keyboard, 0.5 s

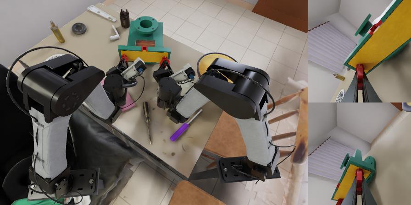R 68 506 446, 5 0 100, 45 89 -2, 10. L -105 506 452, 3 1 100, 63 78 -2, 10. Camera 605, 4 89 46, 100 -4 0

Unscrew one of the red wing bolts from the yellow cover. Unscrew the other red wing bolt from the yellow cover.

R> s2 k2 l54 x10 L> s1 k2 q1 l55 x10
